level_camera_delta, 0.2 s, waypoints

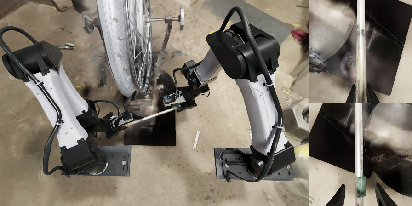R 59 772 277, -47 86 -18, -32 2 95, 45. L -192 784 187, 53 83 16, 33 -3 -94, 14. Camera 857, -6 93 36, 100 6 0

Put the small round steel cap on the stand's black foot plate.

R522484521501508499501 L459495492500495500486
